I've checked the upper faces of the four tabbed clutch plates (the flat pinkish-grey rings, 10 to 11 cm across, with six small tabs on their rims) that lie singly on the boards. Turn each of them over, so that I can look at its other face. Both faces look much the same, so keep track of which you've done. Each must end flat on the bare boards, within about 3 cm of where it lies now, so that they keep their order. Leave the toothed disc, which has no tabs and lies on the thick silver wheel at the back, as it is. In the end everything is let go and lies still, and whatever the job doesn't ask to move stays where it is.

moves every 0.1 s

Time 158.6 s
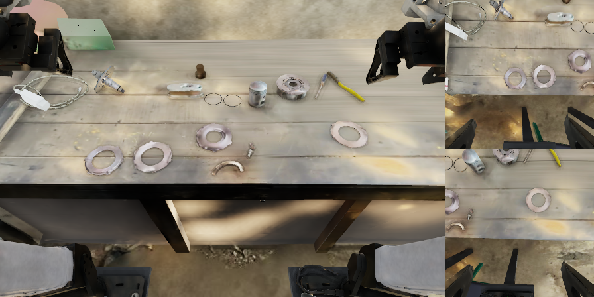C551 R570567336498590544600501501092 L422562335499587550600500502092

R506512508502500500493 L497513503501501500493
R512524516503501500493 L493526506502501500493
R520541526505501500485 L489543509504502500485
R524549531506500500489 L488550510507503499488
R525555532506499500484 L489555509507505499482
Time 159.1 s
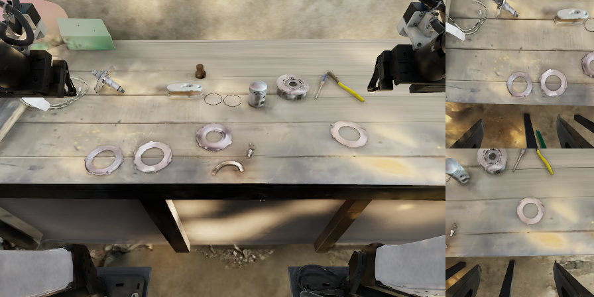C551 R578582347502586551600500496072 L417579340498585553600501502071

R525557533506498501488 L490556509507506498487
R524561533505498502483 L490556510507507498482
R524562533505498502488 L491556511507507498488
R522562533505497502491 L492556511507507498491
R522561533505498502500 L492559511506507498500
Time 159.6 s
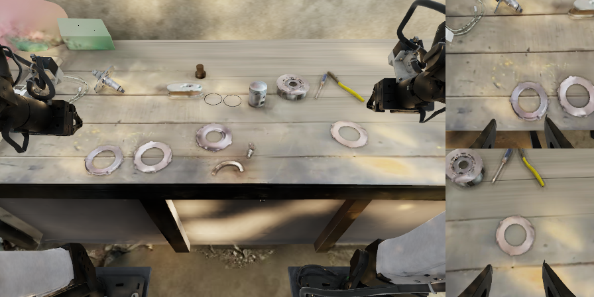C551 R591607364504580560600499495050 L410605346499579562600502499047

R520558529505498502500 L493559510504507497500
R518555526504498502500 L494555508503507497500
R512544519503498502500 L497542506503506497500
R508535514503498502500 L499532504503505498500
R503525507502498501500 L501522503503504498500
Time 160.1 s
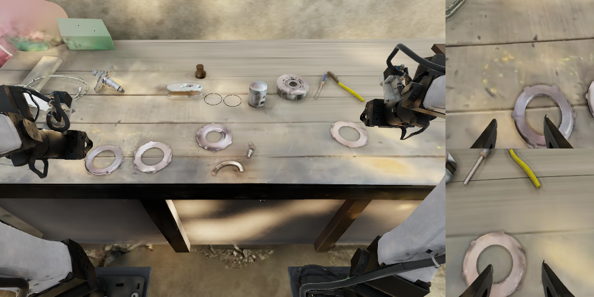C551 R599626374504576565600500494049 L407625349503576564600501494047

R500521503 L502518502502503498500
R498518500 L502514501501503498500
R498515500 L502510500501502498500
R498510499 L501505501502502499500
R498505500
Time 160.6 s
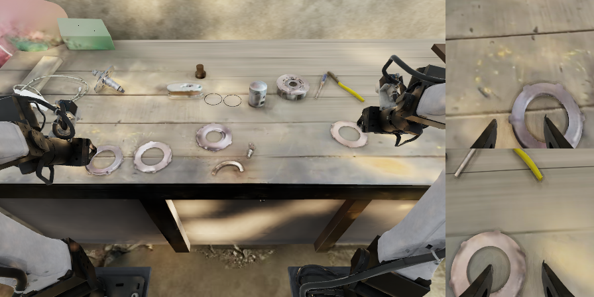C551 R599631374504576565600500494049 L407631349504576565600500493047

R498503500
R498502501
R498502501
R498502501
R498502501
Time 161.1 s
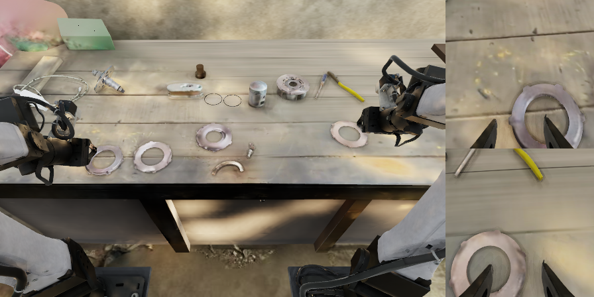C551 R599631374504576565600500494049 L407631349505575565600500492047

R498502501
R498503500
R499503499
hold
hold
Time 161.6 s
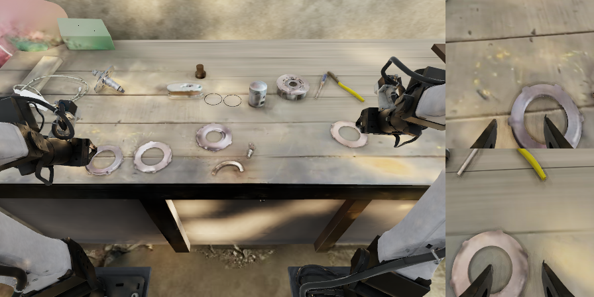C551 R598632374503576565600500495049 L407630349506575566600500492047

hold
R500508498 L499509499
R498515497 L498518498
R498519495 L499521496
R498518496 L501518495
R499513498 L501512497
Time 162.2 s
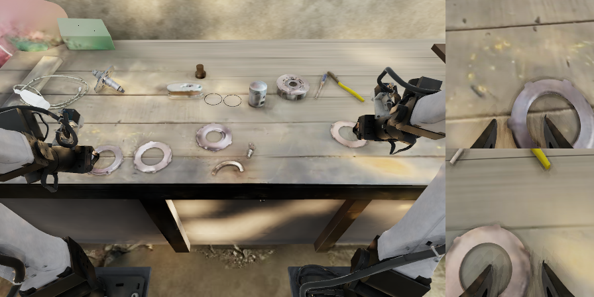C551 R598637373503576565600500496049 L407637348505575566600500492047

R500511498 L500510498
R500509497 L500510497
R500509497 L501509497
R500510496 L501510496
R499513495 L501513494
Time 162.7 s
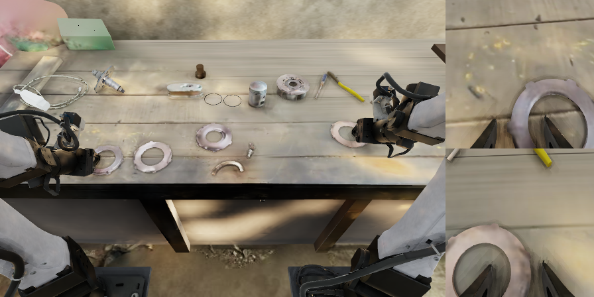C551 R598639373503574567600500496049 L406638349506573568600500492047

R499513494 L501513493497500499500
R499513493496500501500 L501513492495499499500
R499513493496501501500 L501513492495499500500
R499513493496501501500 L501512492494499500500
R499513493496501501500 L501513491494499500500
R499513492496501501500 L501512491494499500500
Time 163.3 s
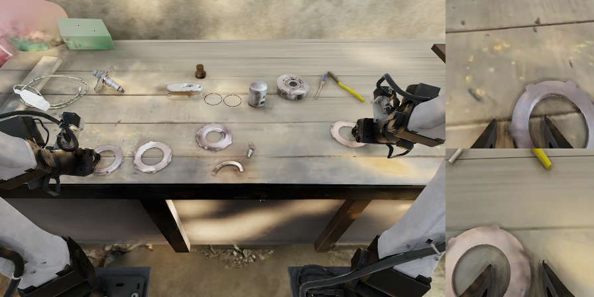C551 R598639373502573568600500497049 L406638349507572569600500491047

R499513492496501501500 L501513491494499500500
R499513492495501501500 L501513491494499500500
R499513492495501501500 L501512491494499500500
R499513492495501501500 L501512491494499500500
R499513492495501501500 L501512491494499500500
R499513492495501501500 L501512491494499500500
R499513492495501501500 L501512491494499500500
R499513493495501501500 L501511492495499500500
R499513493495501501494 L501511492495499500494
R499512493496501500494 L501512492495499500494
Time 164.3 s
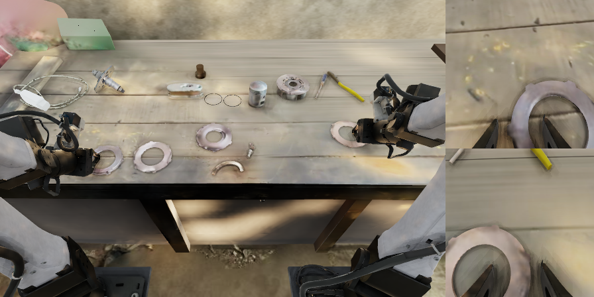C551 R598639374502573569600500497045 L406638349507572569600500490043

R499512494496501500488 L501512492494498500488
R499512493495501501488 L501512492494498499488
R499512493495501501488 L502512491495498499488
R500511493496501500488 L502511492495498499488
R500511494496502500488 L502512491494498499488
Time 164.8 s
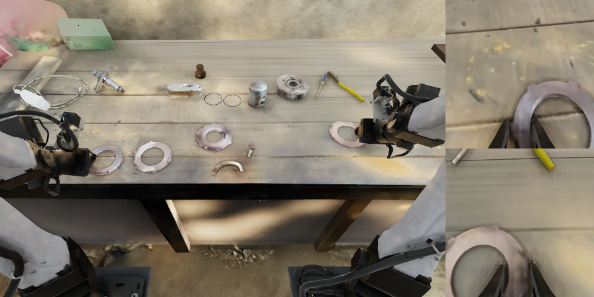C551 R598639374501572569600501498024 L406638350506572570600501490023

R501512493496502500488 L502512491494498499488
R501512492495502500488 L502512491494498499494
R501513492495502500494 L502512492495498499494
R501512492495502500494 L502511492495498499494
R502496496495502500494 L502496495494498498504
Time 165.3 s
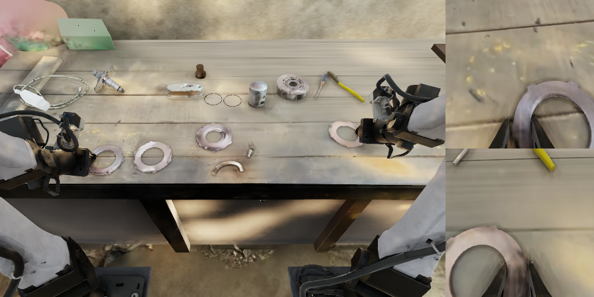C551 R598639374500573569600501498022 L406638349507572569600500490023

R503479500495502500504 L501480499494498499500
R504461504495501492500 L501462503496500507500
R504445508497500483500 L497447512500501517500
R507439516498497471500 L494441522503504529500
R507434526501493463500 L491440529505506538500
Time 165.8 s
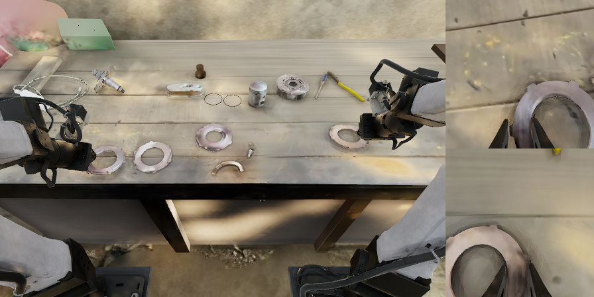C551 R596635370507584554600491501022 L410631347501581559599509486023

R508433529501492458500 L491447526504506542500
R509436526500492456500 L490452521502505543500
R510438524499493456500 L488453520502504544500
R510439522499493456500 L488451521503504545500
R510441521499494456500 L489451520503504545500
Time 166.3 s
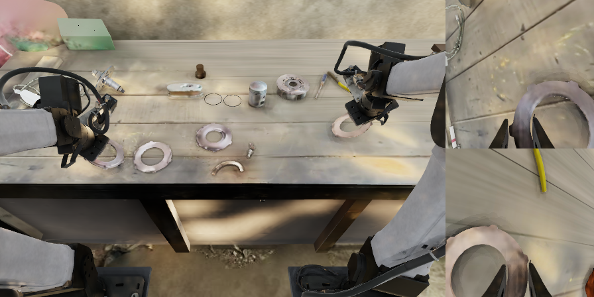C551 R595625377537579549583448520022 L412624351471577556580552469023

R509444520499494456500 L489451521504504545500
R508448521498494456500 L490454521504503544500
R507454520497494456500 L492460519502503544500
R505464518495495457500 L494471514499503544500
R504472514492495457500 L495478510497502544500
